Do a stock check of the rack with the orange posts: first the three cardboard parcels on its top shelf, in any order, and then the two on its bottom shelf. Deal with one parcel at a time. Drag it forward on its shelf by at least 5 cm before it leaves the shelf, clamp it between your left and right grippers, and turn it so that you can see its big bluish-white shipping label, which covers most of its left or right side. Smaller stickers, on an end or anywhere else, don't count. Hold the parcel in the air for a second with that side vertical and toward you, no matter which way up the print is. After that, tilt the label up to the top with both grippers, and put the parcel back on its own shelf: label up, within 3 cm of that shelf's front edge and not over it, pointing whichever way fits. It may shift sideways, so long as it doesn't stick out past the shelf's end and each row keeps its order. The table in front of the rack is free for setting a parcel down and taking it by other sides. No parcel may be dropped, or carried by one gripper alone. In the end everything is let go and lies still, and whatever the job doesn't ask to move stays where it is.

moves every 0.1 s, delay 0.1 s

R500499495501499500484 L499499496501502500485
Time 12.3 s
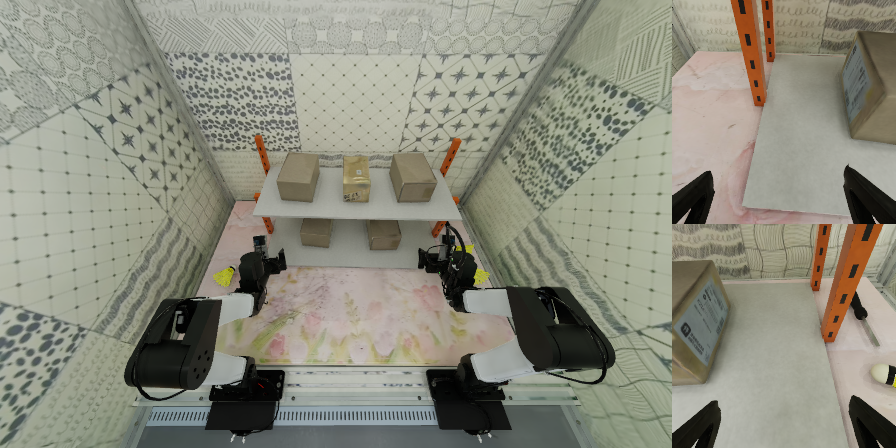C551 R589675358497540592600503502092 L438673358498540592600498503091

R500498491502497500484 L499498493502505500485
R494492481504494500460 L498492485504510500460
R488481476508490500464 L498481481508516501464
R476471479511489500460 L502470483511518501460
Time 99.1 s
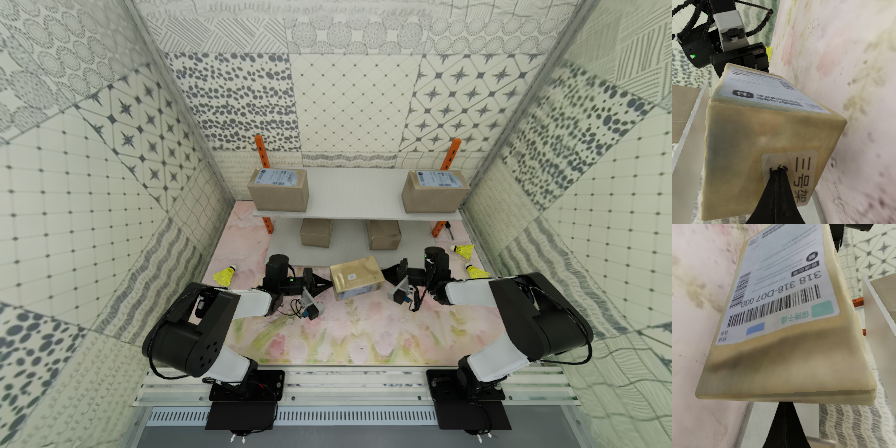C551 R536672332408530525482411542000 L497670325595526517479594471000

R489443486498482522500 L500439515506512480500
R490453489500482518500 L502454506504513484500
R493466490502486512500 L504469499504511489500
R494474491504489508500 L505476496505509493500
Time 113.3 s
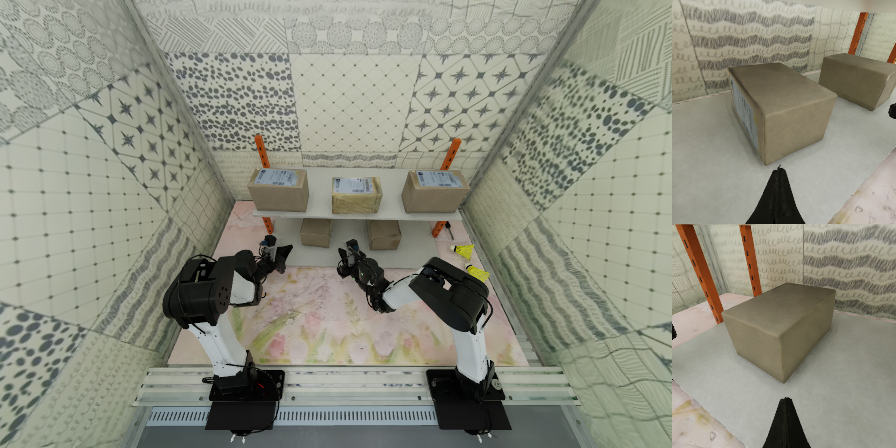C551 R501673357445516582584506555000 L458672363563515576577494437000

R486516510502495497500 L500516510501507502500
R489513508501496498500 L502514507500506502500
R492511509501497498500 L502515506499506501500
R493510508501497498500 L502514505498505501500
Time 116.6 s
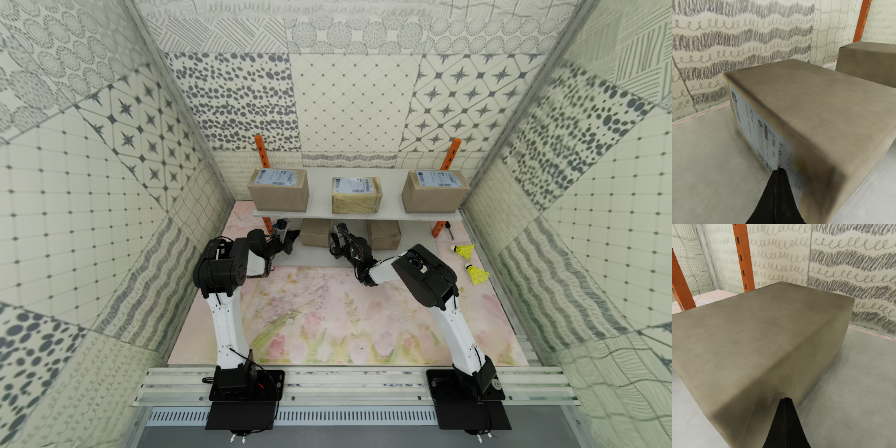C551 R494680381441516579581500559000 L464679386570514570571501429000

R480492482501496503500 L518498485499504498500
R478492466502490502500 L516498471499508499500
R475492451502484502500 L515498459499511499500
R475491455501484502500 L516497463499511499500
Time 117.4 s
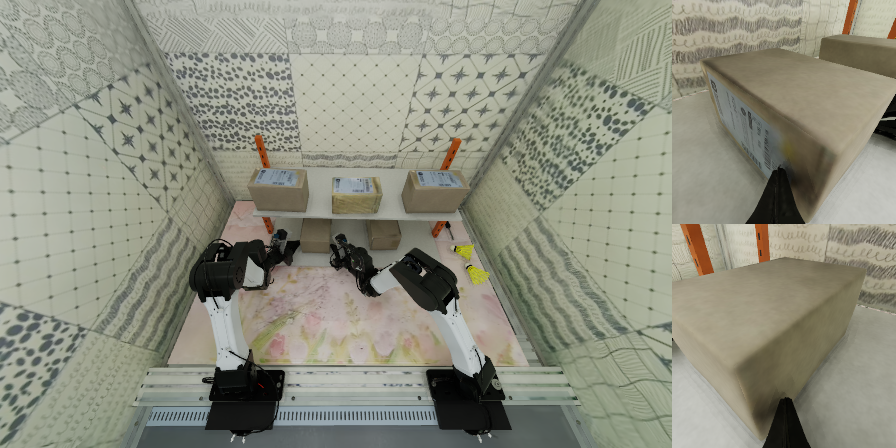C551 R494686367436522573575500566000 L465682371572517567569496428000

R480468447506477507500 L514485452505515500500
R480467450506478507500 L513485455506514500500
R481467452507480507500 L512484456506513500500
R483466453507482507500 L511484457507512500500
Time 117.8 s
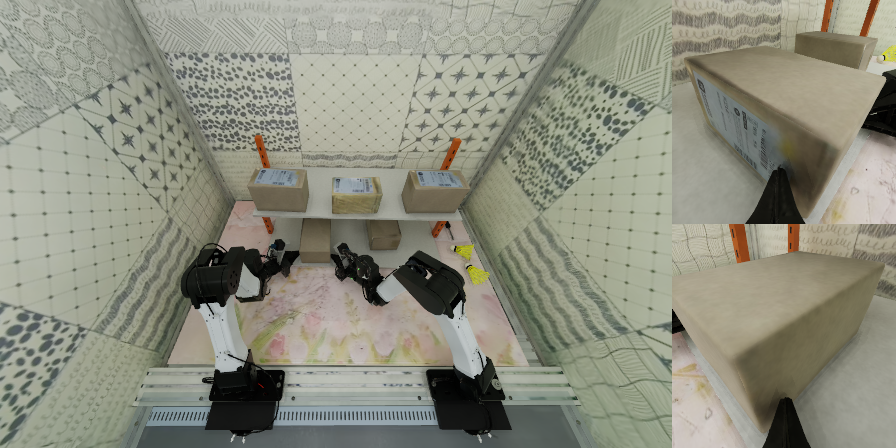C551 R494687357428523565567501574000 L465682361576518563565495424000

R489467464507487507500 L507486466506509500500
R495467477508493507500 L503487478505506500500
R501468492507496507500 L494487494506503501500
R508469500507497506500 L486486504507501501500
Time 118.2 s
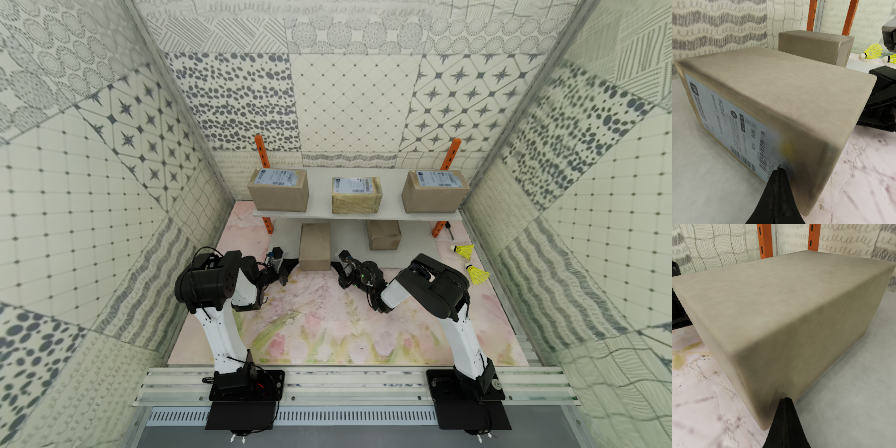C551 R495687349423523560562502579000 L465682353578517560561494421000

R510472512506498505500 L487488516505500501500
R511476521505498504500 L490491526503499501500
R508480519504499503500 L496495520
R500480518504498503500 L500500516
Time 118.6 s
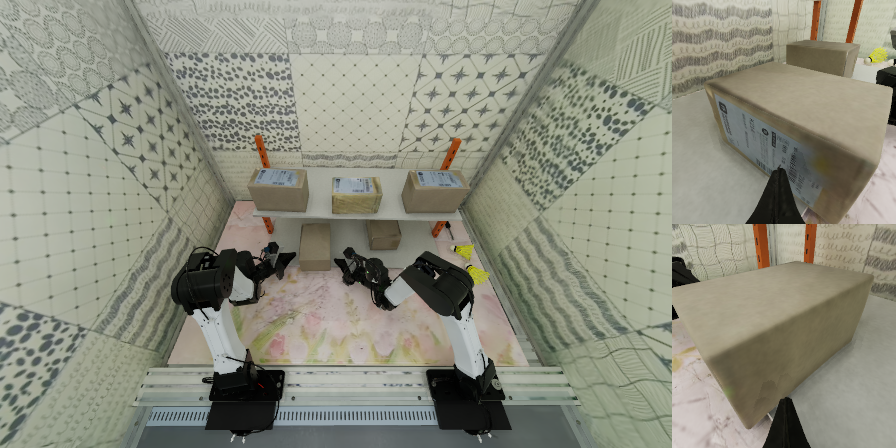C551 R498684353422520560561502579000 L462678359578514561561500421000

R496483515503498502500 L502505512496500500500
R494486514502498502500 L502504514497500500500
R496489513 L501503513
R499494511 L502504510
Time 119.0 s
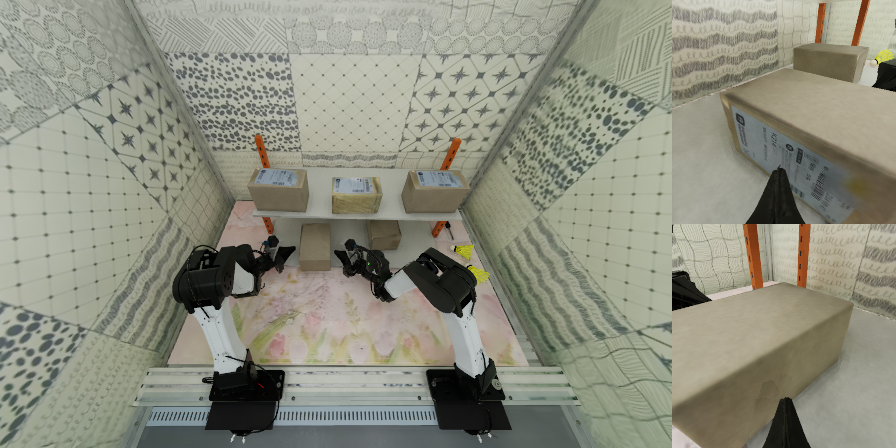C551 R498679359421516560561501580000 L461677364578513561561500421000

R500498508 L503504508
R499499507 L503504507
R498500507 L502503508497500500500
R498499508 L502503509
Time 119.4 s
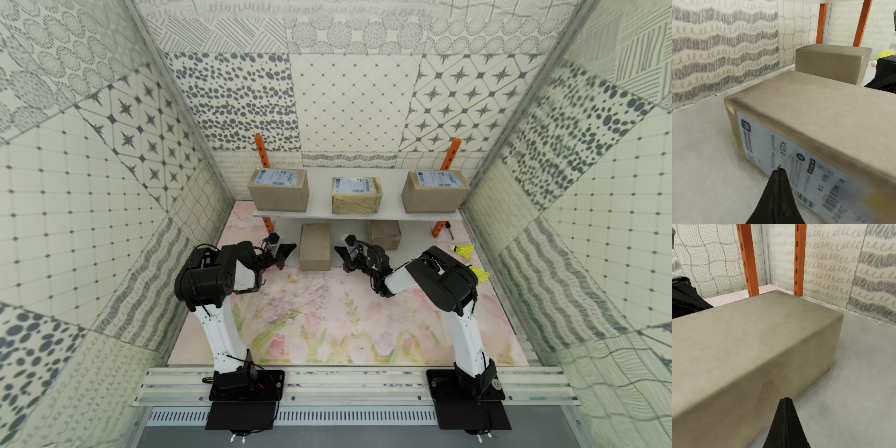C551 R498678362421516560561501580000 L461676367579514560561500421000

R499501507 L501503508
R499501504 L502504504
R499502502 L502505501
R498502500 L502505500
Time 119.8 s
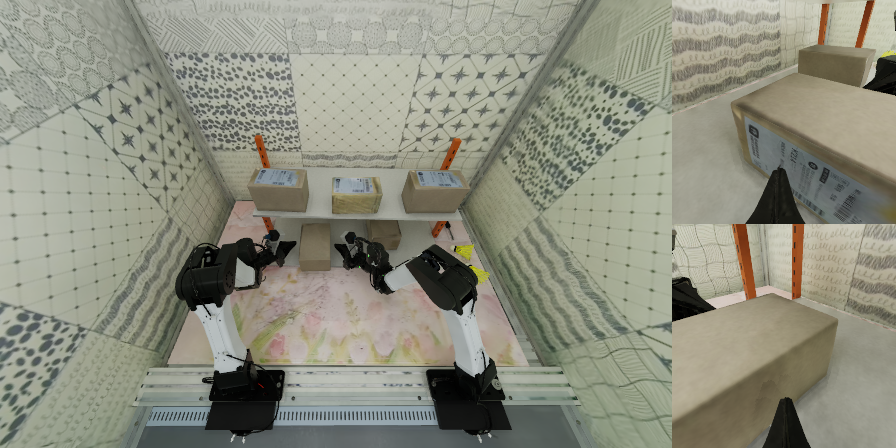C551 R498678364421516560561501580000 L461676369579514560561500420000

R498501500 L502504501
L502504500
L501503501
L500502501
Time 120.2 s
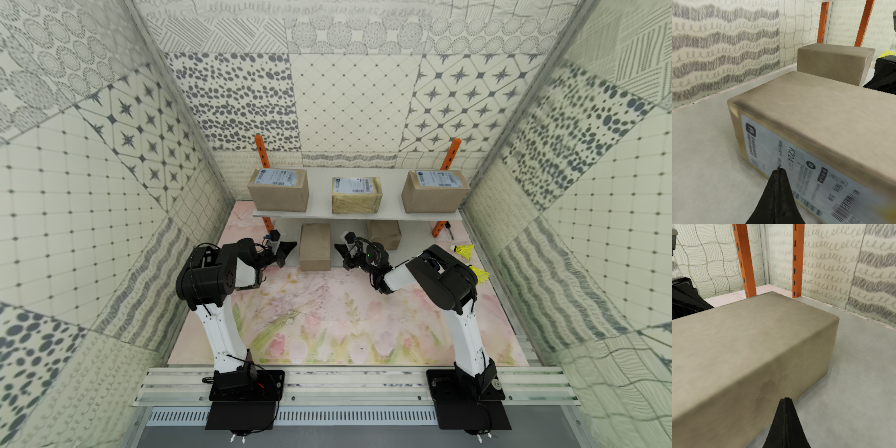C551 R498678364421516559560502580000 L462677369579514560560499420000

L500502501
hold
hold
hold
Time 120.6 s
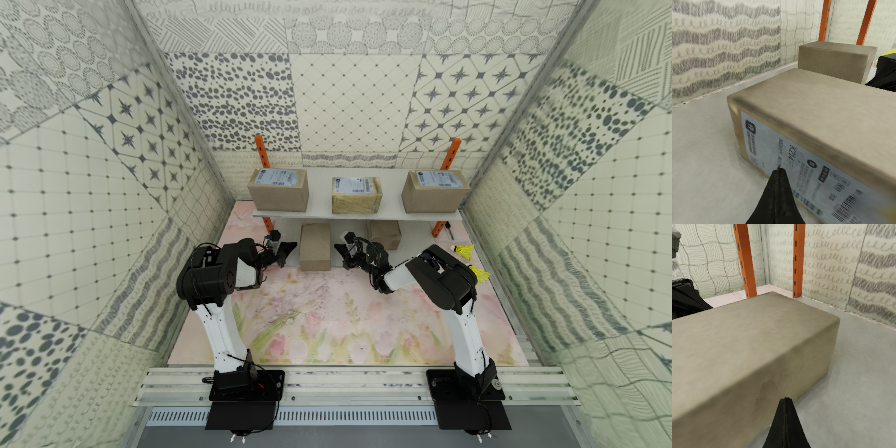C551 R498678364421516559560501580000 L462677369579515560561498421000

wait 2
R498501502 L499498498502500500500
R496501504501501500500 L499497495
R490502504 L503497494
R486502504 L508497492
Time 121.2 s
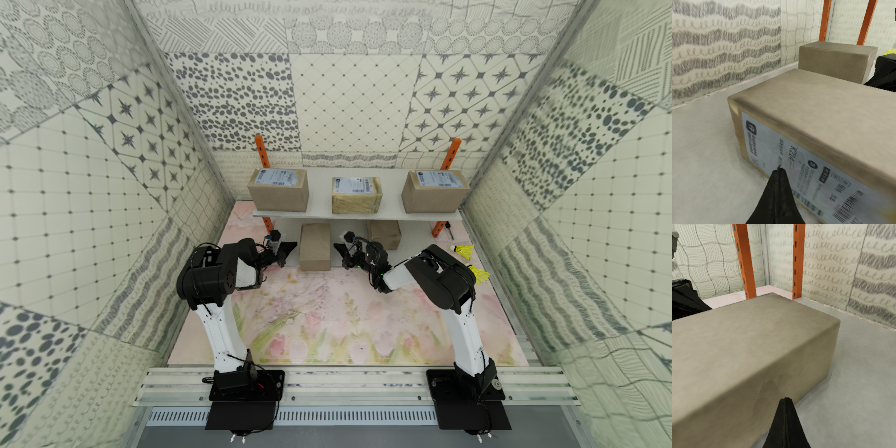C551 R497678365421516559560501580000 L462677369578515560561498421000

R481500499499500500500 L515497490501501500500
R477498494499499500500 L520495489502503500500
R479492482500494500500 L515491485502506500500
R478486470501488501500 L513488477502511499500
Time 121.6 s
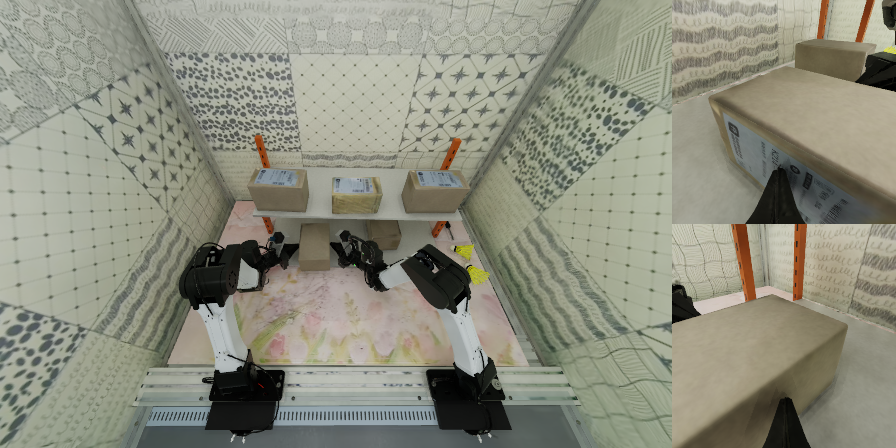C551 R494678367422516560561500579000 L465678368578516561561499421000

R480478457502483501500 L514481464502516499500
R481471446503479500500 L514475453503520500500
R487467441504476499500 L517471444504524500500
R492463443505476500500 L518471441505525501500
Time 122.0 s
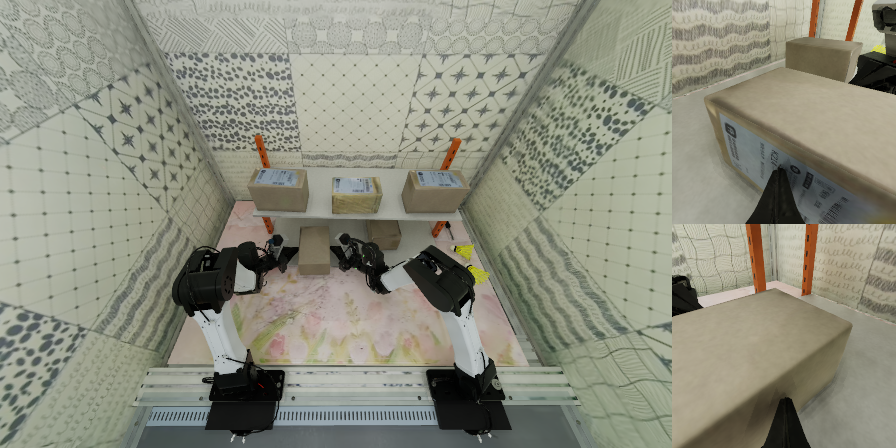C551 R494678359418520553554500584000 L465675360582518555556499417000

R494463452506478501500 L519478445504524500500
R497464455506479502500 L523486443502523500500
R501467456507478501500 L527490441500523500500
R503468456507478501500 L528491441499523500500
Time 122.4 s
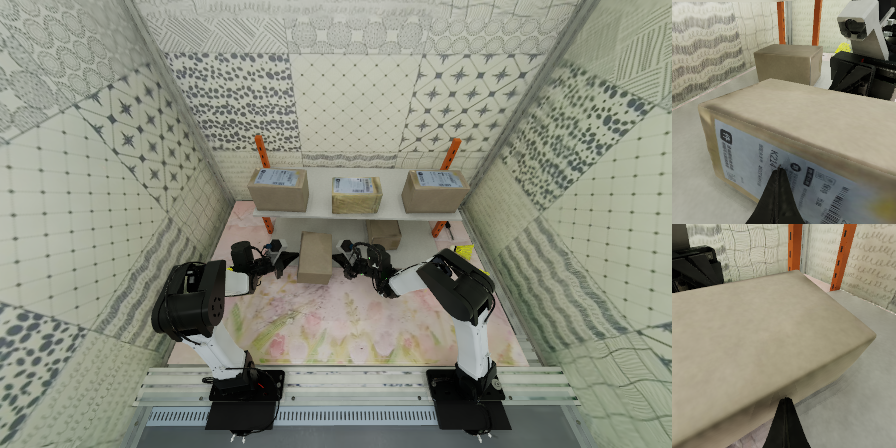C551 R496676349412524542543499590000 L467670350587519545545504411000

R507468455507477500500 L532492441500522502500
R511469454508475500500 L534496441499520503500
R508470459508477501500 L530499448498516502500
R508472460508476501500 L532500451499515502500
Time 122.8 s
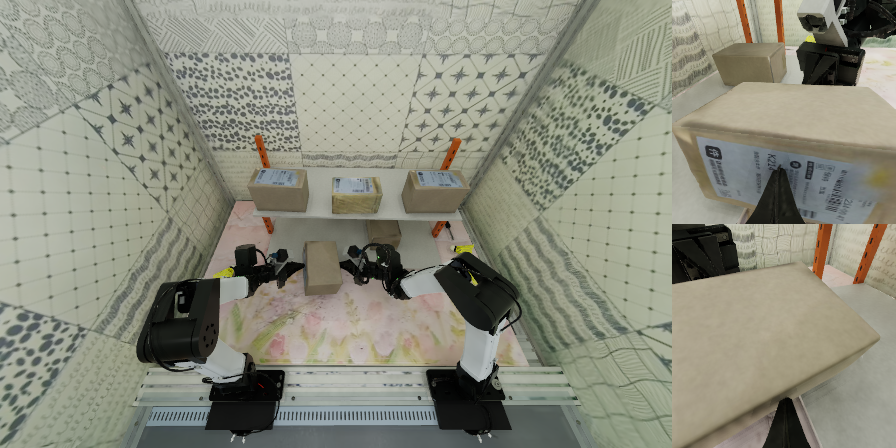C551 R502675341409530530530498595000 L474669337592525532531507405000

R509475459509474501500 L534499455500513503500
R508476459508475502500 L532498461501512503500
R507478459508474502500 L533500466501510503500
R506482459508472502500 L533504471501507503500
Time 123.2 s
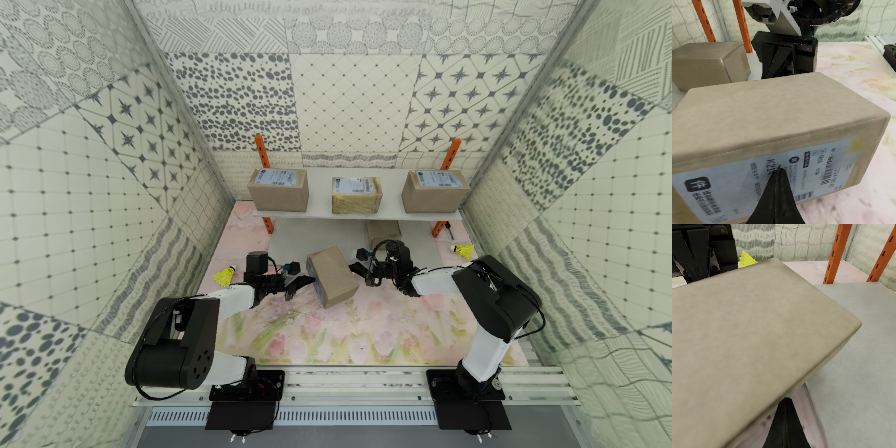C551 R510674337409535521520493598000 L484670325594529520519507402000

R505486459506472501500 L532506475501505503500
R506494459505472501500 L532505482503503502500
R507500461504472501500 L532503492506500501500
R506506463503477502500 L524503499507498500500
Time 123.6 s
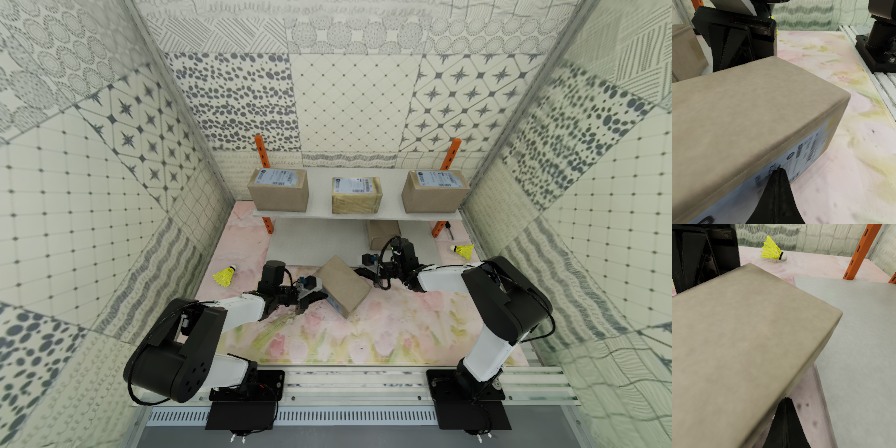C551 R515677333409540510505487599000 L495676313593535508508501400000

R504511464501481502500 L515506505506496499500
R502509477499488502500 L503501504504497497500
R502507488498493501500 L497497500503499496500
R511503489498495501500 L490491497505500496500
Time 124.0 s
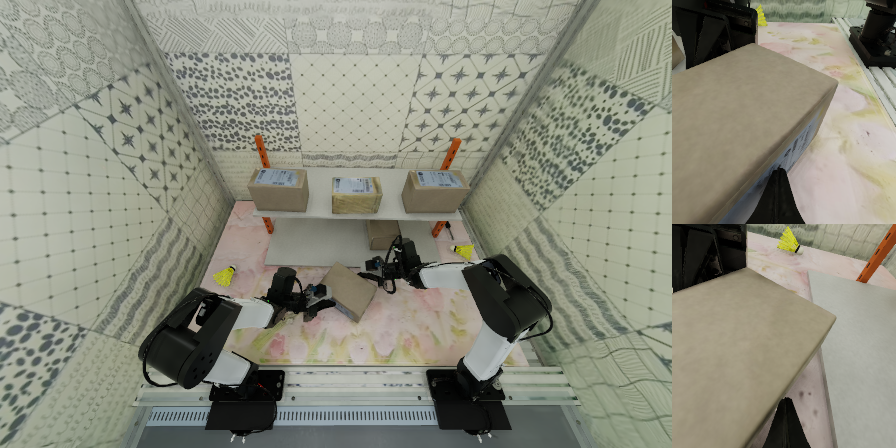C551 R518680332409542505495480598000 L500681309593537506506499400000

R519498492500496501500 L485488495506502496500
R530495486504495502500 L474489500511503496500
R539494481509494502500 L466492502514506497500
R529492479508494502500 L474497498511506498500
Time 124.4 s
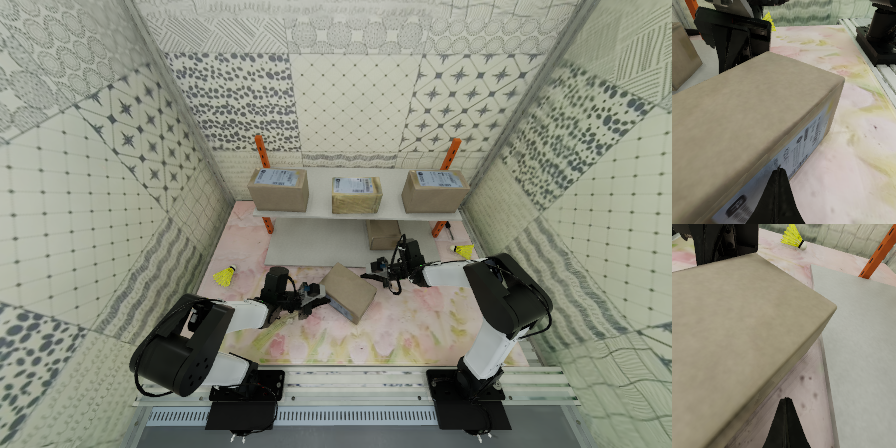C551 R526681332410543505494476597000 L492679313593535512510508401000

R526491472511492502500 L476494501515509499500
R527492467514491503500 L476493504520510499500
R529494461517491502500 L473492512524510499500
R529494462519491502500 L474495512525510500500
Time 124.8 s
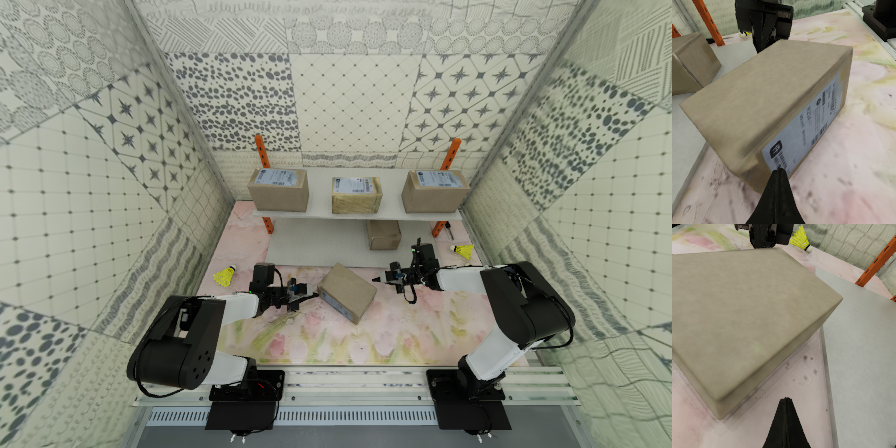C551 R534681327409542506490464593000 L484678318592535515507523403000

R519494466521490502500 L483498508525510501500
R513495468522489502500 L488498509526510501500
R506499468522489501500 L495500510527510502500
R502502467522490500500 L500501514527510504500
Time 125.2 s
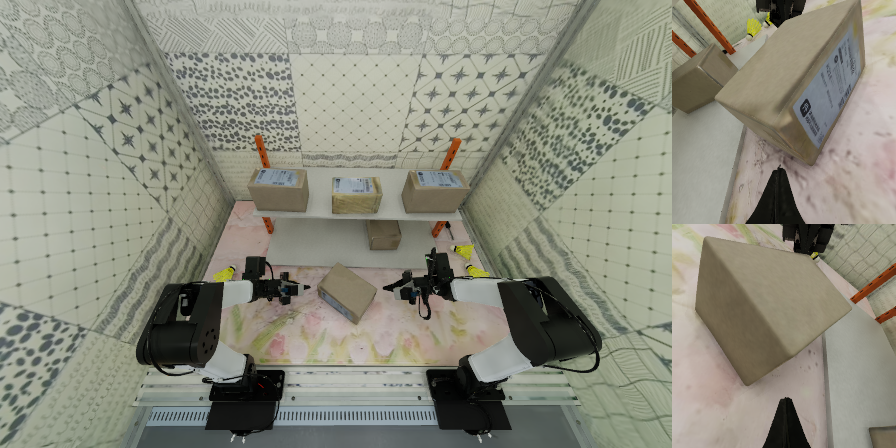C551 R541680320409541509483444581000 L478680325591536518498548412000

R497503467523490500500 L506501515527509504500
R493502470524490500500 L510502518527508504500
R486502474524489500500 L515503520527507504500
R483503478522490500500 L518503522526506504500
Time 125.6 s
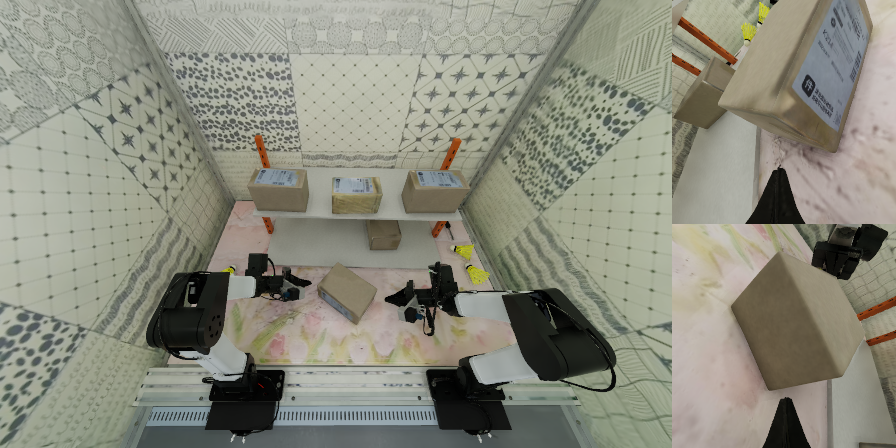C551 R541683311409540509475429566000 L479682329591536519489567427000

R487502485517493500500 L514499519522504503500
R489502490515495500500 L513498517519504502500
R490502493513496500500 L511498514515503502500
R490505491510496499500 L512499511512503502500
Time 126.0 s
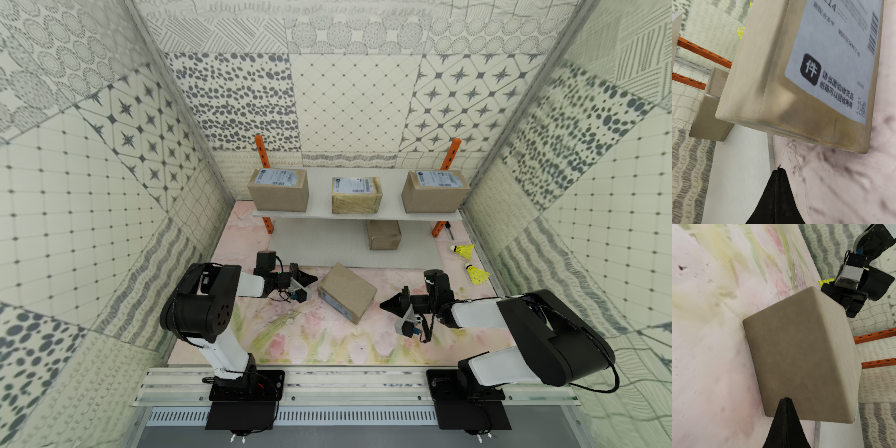C551 R536683307407537507470417548000 L485684335591535521482581444000

R492505491508497499500 L510500508510503502500
R493504492507498499500 L508500507509502501500
R496504492504499499500 L505500506506502501500
R496505492503499499500 L506500504505502501500
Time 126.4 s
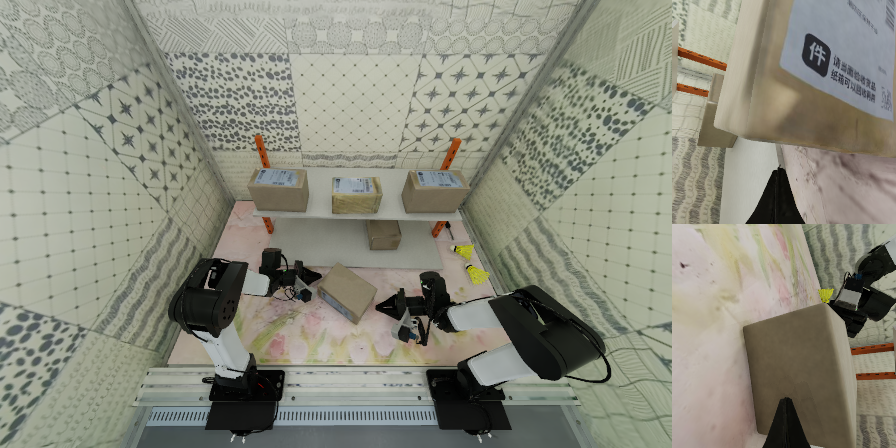C551 R533684306407537506469414540000 L487685337591536522479585451000

R496505492503499499500 L507499504505502501500
R495506490503498499500 L508501503505503501500
R498505491 L505501502504502500500
R500504493 L502500501
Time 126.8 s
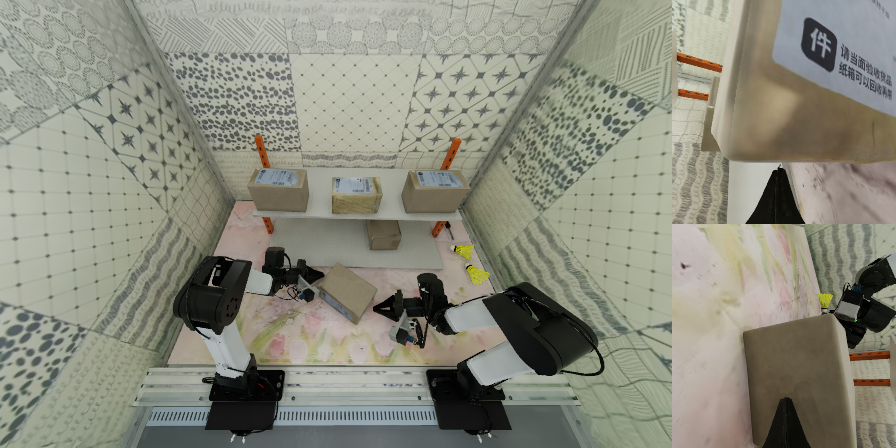C551 R531684305407536506468412535000 L489685338591536522476586456000

R502504494
R502505493 L500499499
R502505493 L500499498
R502505493 L500500497
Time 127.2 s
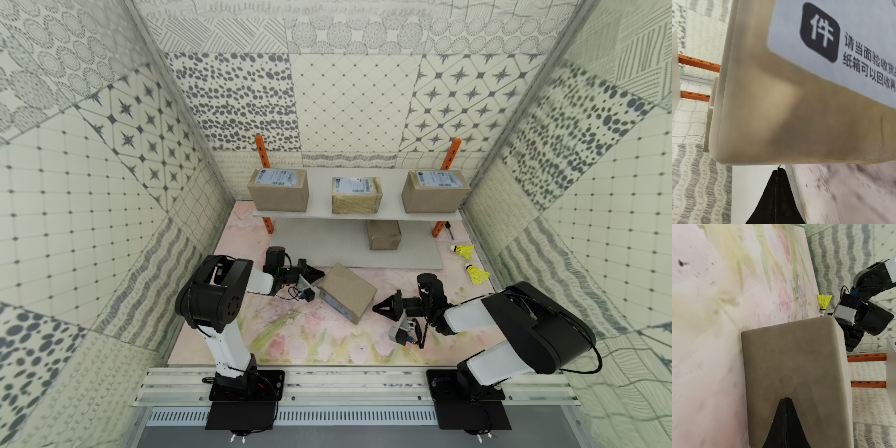C551 R531684305407536506468411533000 L490685339591535523476587458000

R502504494 L500500497
R501502496 L500500497
R500500498 L500500497
L500500497
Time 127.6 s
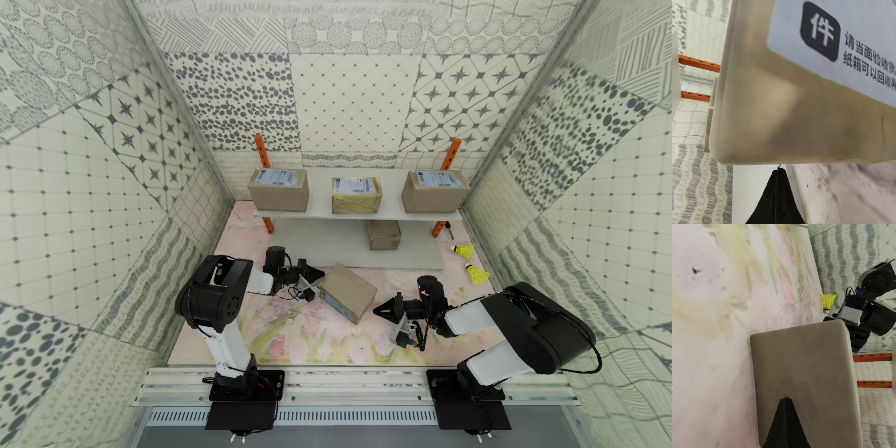C551 R531686304407537506467412535000 L490685339591535523476588458000

L500500497
L500500497
L500500498
hold
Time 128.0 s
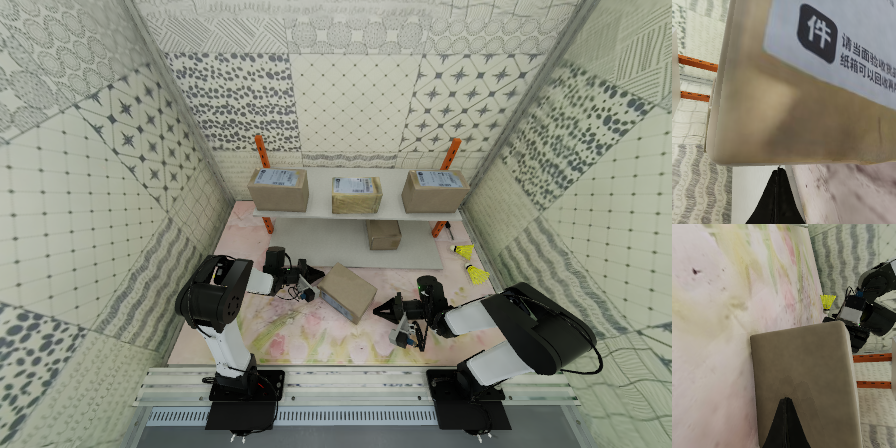C551 R531685304407537506467412534000 L490685339591535522476587458000

hold
hold
hold
R499500504 L500500496499500500500
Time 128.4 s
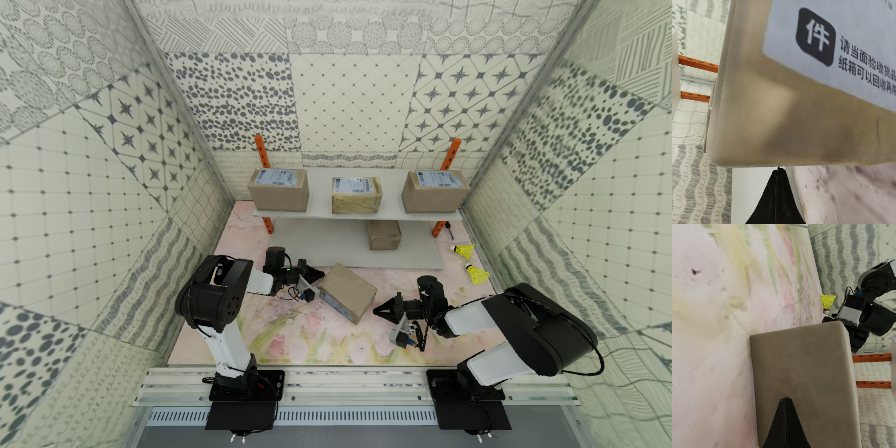C551 R531685303407537506467412535000 L490685339591535522476587458000

R497499508500501500500 L501500494499499501500
R492498513501502500500 L503499491
R488497519 L507497490500498501500
R485496523502503501500 L512493489500499500500
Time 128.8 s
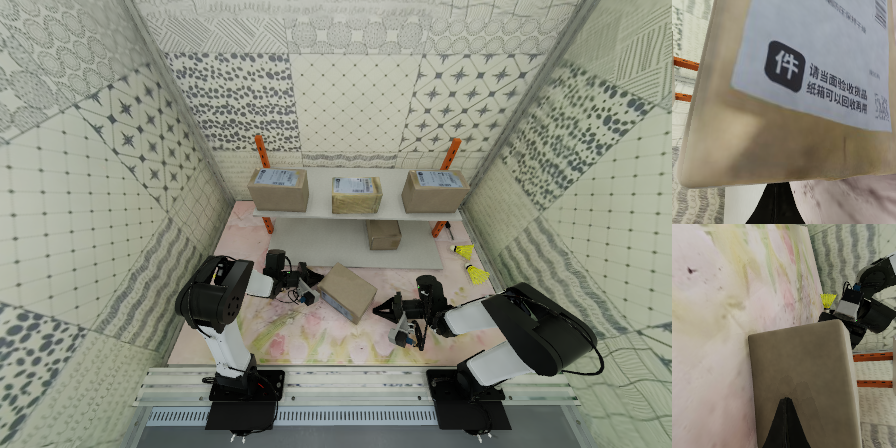C551 R530685304408538506467413535000 L490687335591536520476586455000

R484494525504503502500 L514493488500499500500
R490482525507502504500 L512487484497503497500
R493470530512502506500 L512481474493508493500
R500454537513502508500 L511464472494510489500
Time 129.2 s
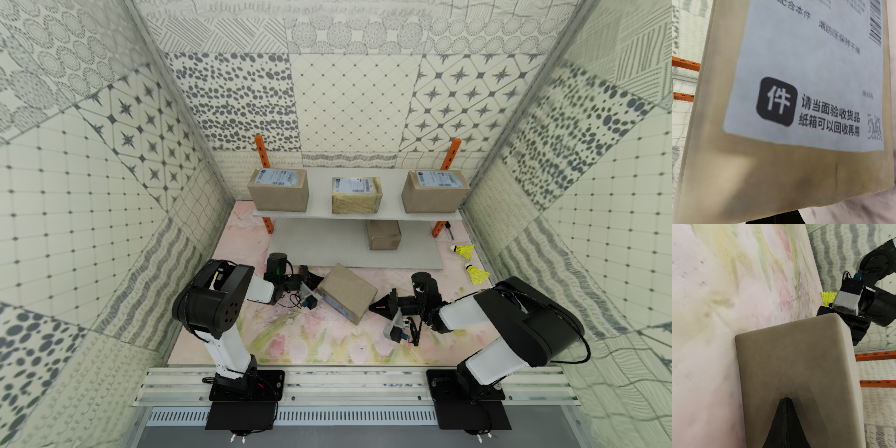C551 R528686306408538505467414538000 L491686333590537523476586455000

R505439544513503511500 L510449472495510486500
R508429553514502516500 L510442474494511481500
R509429553512499519500 L512442475491512477500
R507439542508494521500 L515446481491516476500
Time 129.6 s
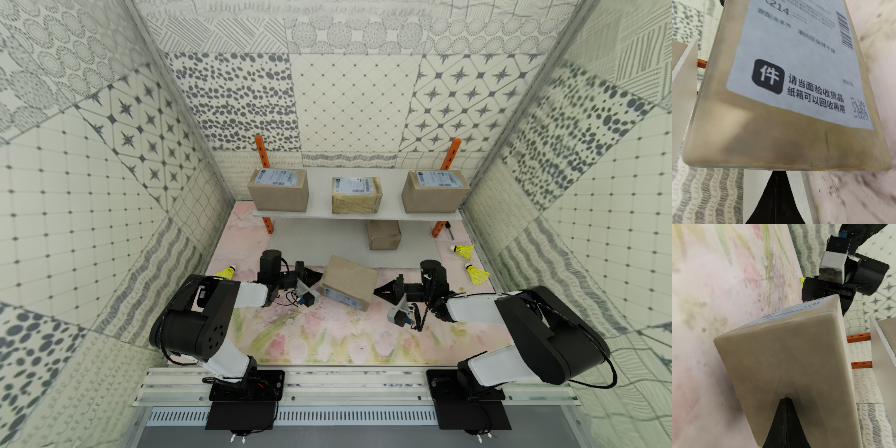C551 R532674319406531515476410536000 L490675332592531526483588456000

R504446531506490522500 L516444489495518475500
R500460517505488519500 L515448495500517479500
R498468507505488515500 L513457498503516483500
R495475499506489510500 L510467499505512489500
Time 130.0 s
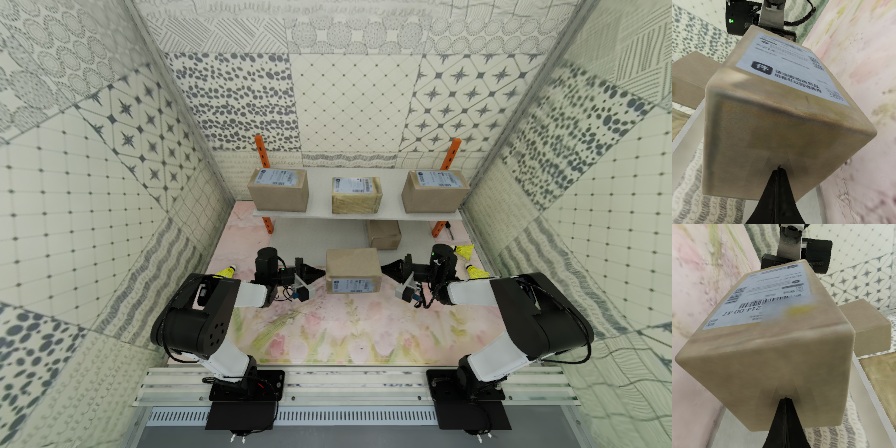C551 R536663331402514516493407536000 L492665330598513516497585448000

R494480496507490506500 L508474500506508493500
R493486496506492504500 L507480501506505496500
R494492497505494502500 L507484504506503497500
R494496496504495501500 L508487505505501498500
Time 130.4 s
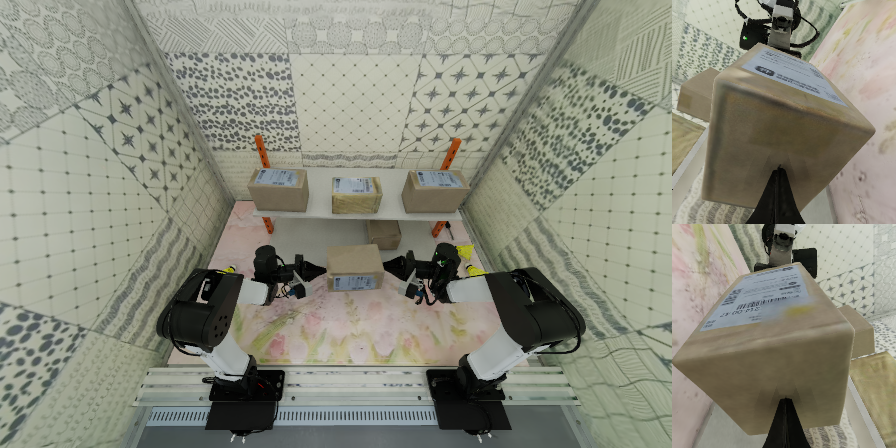C551 R536659332401508514497406534000 L493661330599507510499586449000

R494500496503496501500 L508489506505500499500
R493501496503497500500 L508489506505500499500
R493501495503497500500 L508490506505500499500
R493501495503497500500 L508490506505500499500
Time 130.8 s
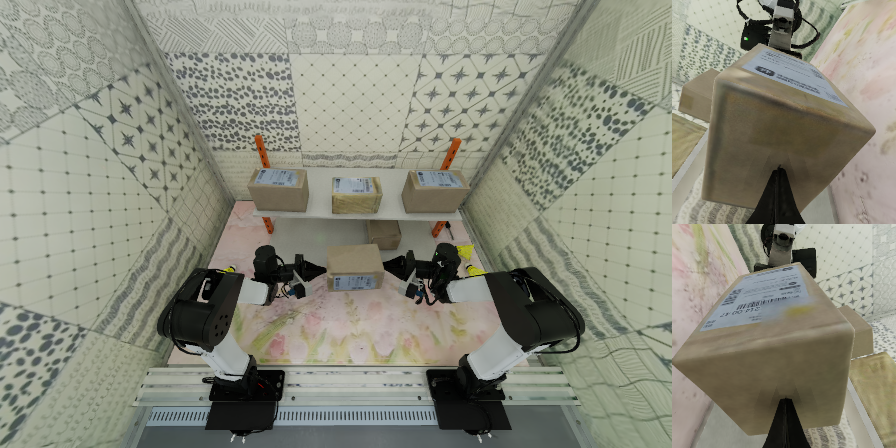C551 R536659332401508514497406534000 L493660330599507510499586449000

R493501495503497500500 L508490506505500499500
R493501495503496500500 L508490506504500499500
R493500495503496500500 L508490505504500499500
R493500495503496500500 L508491505504500500500
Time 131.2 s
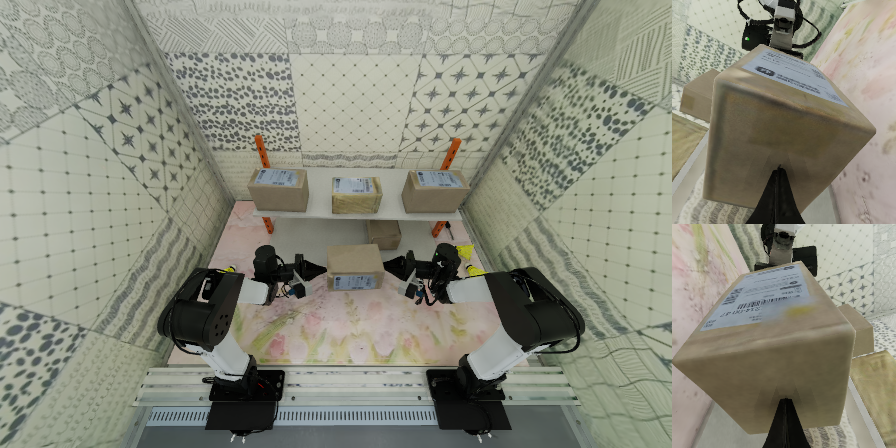C551 R536659332401508514497406534000 L493660330599506510500587450000

R493500495503496500500 L508492504504500500500
R493500495503496501500 L508492504504500500500
R493500494503496501500 L508492504504500500500
R493500494503496501500 L507492504504500500500
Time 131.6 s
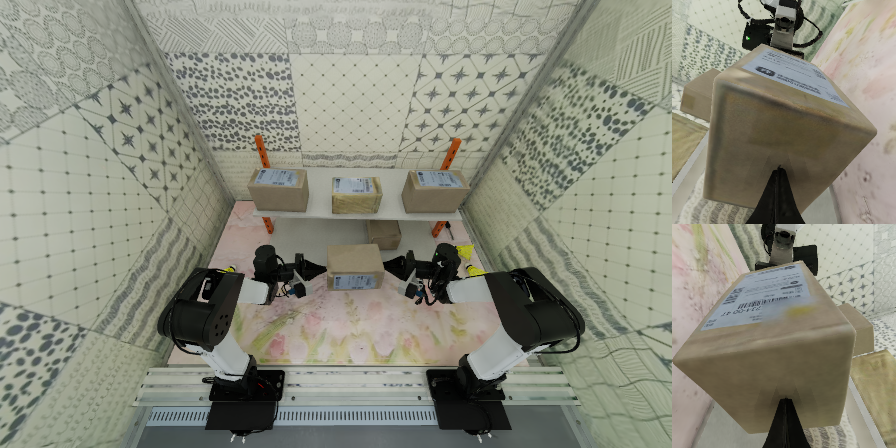C551 R536659332401508515498406534000 L493660331599506511500586450000

R493500494503495500500 L507492503504500499500
R493500494503495500500 L507492503504500499500
R493500494503495500500 L507492503504500500500
R492499494503495501500 L507493503503500500500
